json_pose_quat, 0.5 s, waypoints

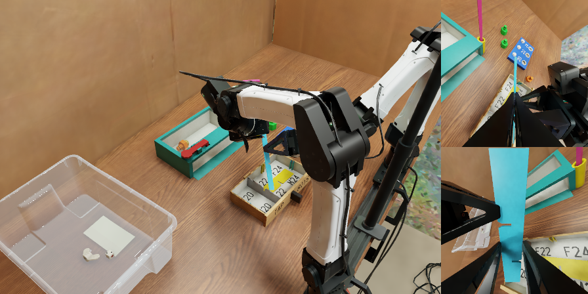R 284 18 143, 82 37 -44, 0 -76 -65, 33. L 323 12 187, 0 -75 -66, -82 -38 42, 2. Camera -44 666 779, 46 -60 -66, -79 -61 0
{"right": {"position": [0.284, 0.018, 0.143], "rotation": [0.306, -0.832, 0.160, -0.435], "gripper": 0.033}, "left": {"position": [0.323, 0.012, 0.187], "rotation": [0.364, 0.806, -0.424, 0.193], "gripper": 0.002}}

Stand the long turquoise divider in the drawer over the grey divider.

{"right": {"position": [0.283, 0.017, 0.142], "rotation": [0.304, -0.833, 0.164, -0.432], "gripper": 0.054}, "left": {"position": [0.323, 0.012, 0.188], "gripper": 0.000}}
